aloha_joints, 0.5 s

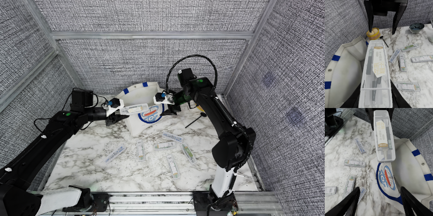R joints 19 109 113 -68 -45 -80, 368 -51 288, 7 77 -63, 92 19 33, 74. L joints -11 78 69 -31 45 49, 333 120 292, 40 -80 -44, -91 -29 -30, 40. Camera -58 -56 795, 64 0 -77, -1 -100 0
[-0.186, 1.353, 1.206, -0.534, 0.790, 0.852, 0.42, 0.337, 1.898, 1.974, -1.186, -0.794, -1.404, 0.78]

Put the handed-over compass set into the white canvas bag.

[-0.210, 1.860, 1.863, -0.945, 0.505, 0.480, 0.00, 0.172, 1.322, 1.076, -0.680, -0.556, -0.859, 0.78]
